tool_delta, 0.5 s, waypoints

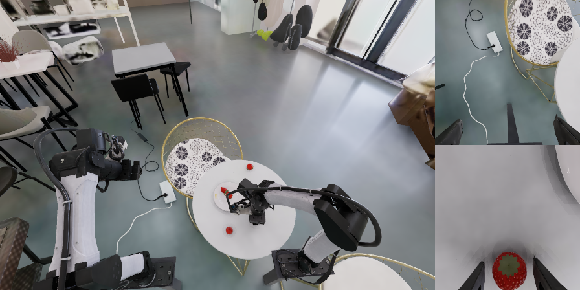R 163 820 298, 1 100 -1, 11 0 99, 48. L -337 531 356, -1 88 48, 100 -1 5, 92. Camera 837, -1 74 68, 100 1 0

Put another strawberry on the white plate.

R502499500500500502501 L500500500
